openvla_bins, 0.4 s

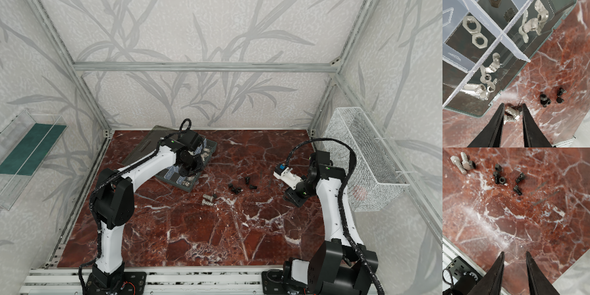R 248 178 805, -26 39 88, 72 -53 45, 31. L -102 105 945, 25 41 88, 90 -42 -6, 25. Camera 888, 0 -64 -77

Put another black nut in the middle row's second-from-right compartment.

128 128 128 128 128 128 85 146 135 122 149 159 174 80
